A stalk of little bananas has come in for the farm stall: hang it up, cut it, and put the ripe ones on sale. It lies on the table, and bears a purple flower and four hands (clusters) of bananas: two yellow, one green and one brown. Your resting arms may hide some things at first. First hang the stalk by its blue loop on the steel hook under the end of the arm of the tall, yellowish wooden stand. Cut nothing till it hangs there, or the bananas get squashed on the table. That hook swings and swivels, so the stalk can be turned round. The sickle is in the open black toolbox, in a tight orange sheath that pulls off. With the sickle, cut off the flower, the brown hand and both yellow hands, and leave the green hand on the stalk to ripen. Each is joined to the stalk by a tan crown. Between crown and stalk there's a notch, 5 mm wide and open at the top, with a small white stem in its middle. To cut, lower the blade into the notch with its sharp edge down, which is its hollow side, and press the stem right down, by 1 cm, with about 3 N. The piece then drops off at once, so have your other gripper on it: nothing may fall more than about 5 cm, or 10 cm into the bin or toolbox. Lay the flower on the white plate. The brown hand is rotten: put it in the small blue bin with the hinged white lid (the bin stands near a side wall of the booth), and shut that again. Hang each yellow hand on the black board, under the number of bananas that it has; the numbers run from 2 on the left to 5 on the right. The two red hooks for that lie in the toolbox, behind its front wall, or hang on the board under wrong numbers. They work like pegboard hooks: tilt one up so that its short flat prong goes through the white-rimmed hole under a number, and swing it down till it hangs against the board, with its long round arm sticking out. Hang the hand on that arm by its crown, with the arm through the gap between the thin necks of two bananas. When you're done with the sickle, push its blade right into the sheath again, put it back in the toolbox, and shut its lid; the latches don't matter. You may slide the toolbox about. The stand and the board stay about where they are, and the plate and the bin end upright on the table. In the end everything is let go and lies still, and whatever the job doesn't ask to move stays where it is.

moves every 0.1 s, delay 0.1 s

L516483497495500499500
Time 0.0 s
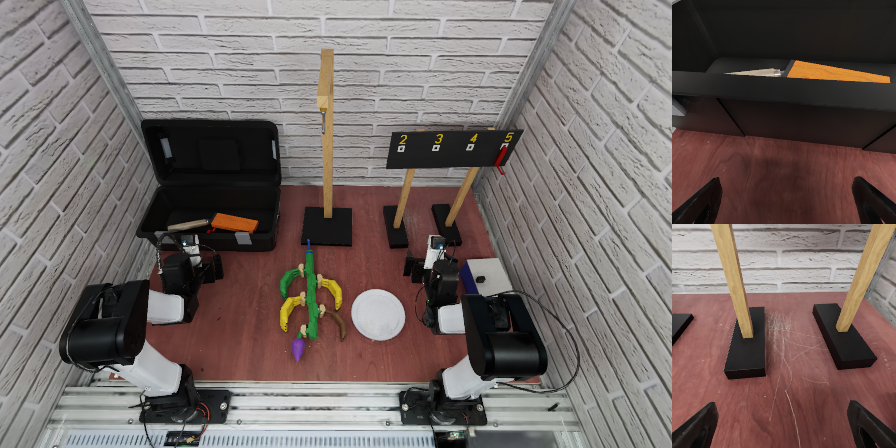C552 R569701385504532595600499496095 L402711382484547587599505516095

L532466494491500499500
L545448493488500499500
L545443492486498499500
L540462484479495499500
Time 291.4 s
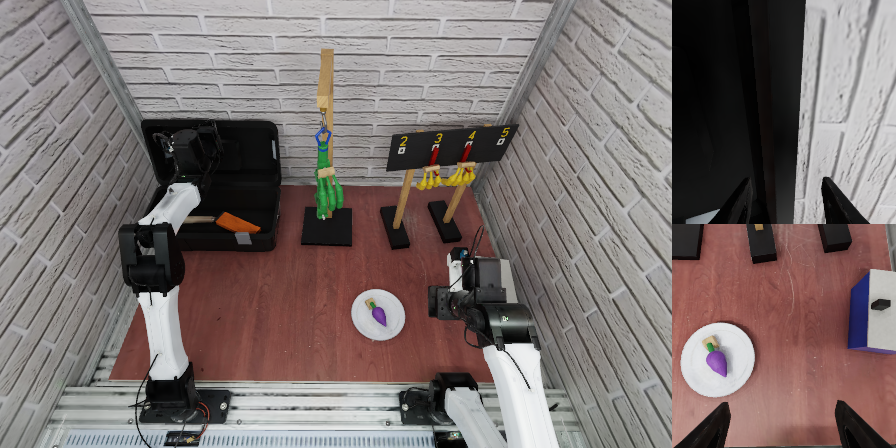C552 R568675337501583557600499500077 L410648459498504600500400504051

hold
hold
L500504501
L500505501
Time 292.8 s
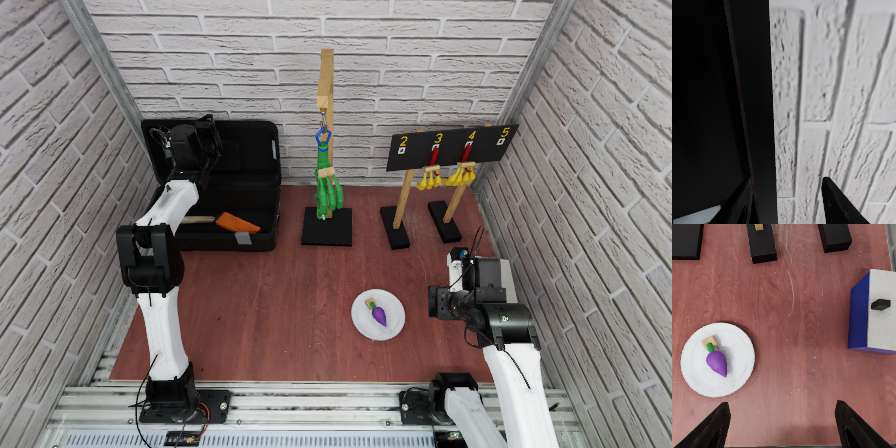C552 R568675337501583557600499500077 L410642458498501600500400501051

L500535516491500500500
L500545518489500500500
L500545518489500500500
L500539517490500500500
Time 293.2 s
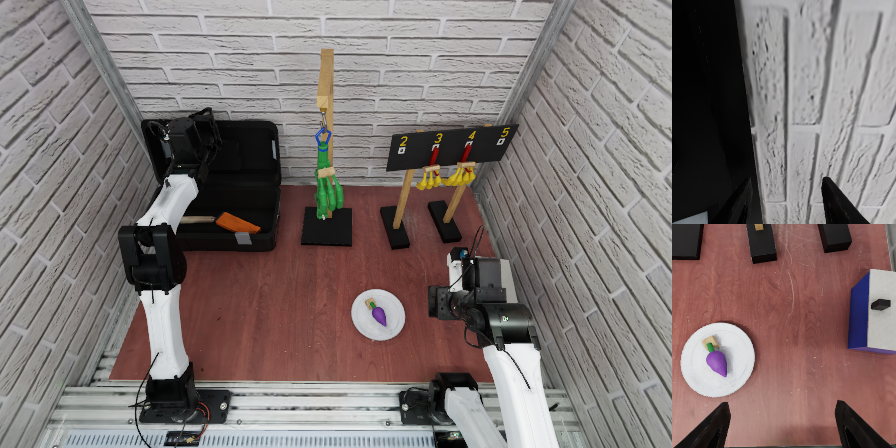C552 R568675337501583557600499500077 L410641461498502600500400502051

L501533513492500500500
L501530509493500500500
L501530507494500500500
L500530507494500500500
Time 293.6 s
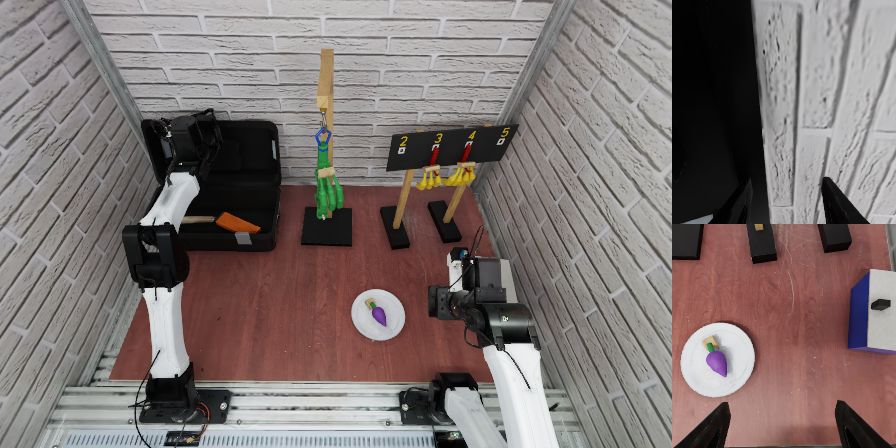C552 R568675337501583557600499500077 L410642463498505600500400505051

L500529508495500500500
L499528508495500500500
L500526507495500500500
L499518504497500500500
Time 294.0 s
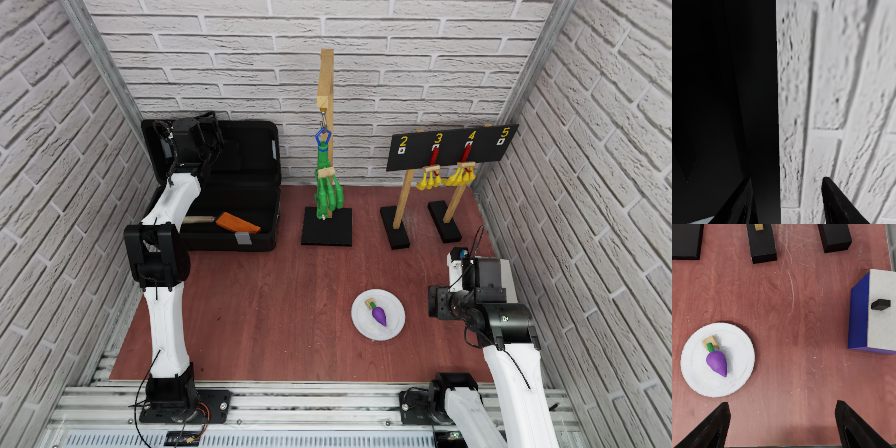C552 R568675337501583557600499500077 L410647464498508600500400508051

L500507501
L499498500
L499497499
L499497499
L499497499
L499497499
L500498499
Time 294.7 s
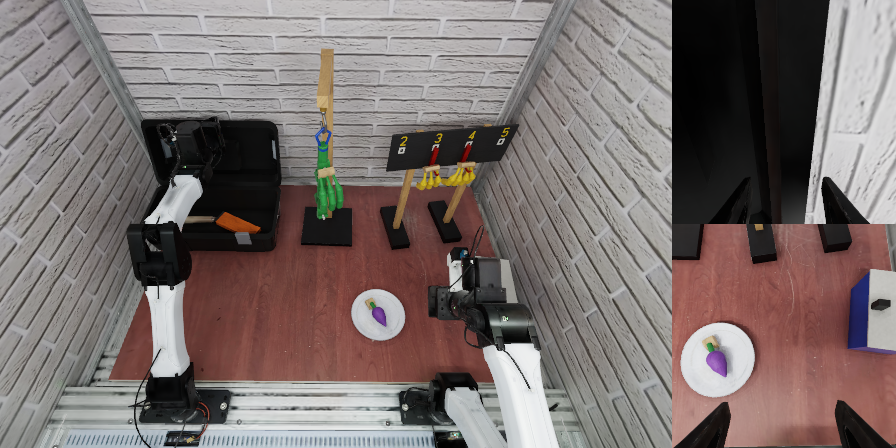C552 R568675337501583557600499500077 L410650465498511599500401511051

hold
hold
L499497499
L500496499
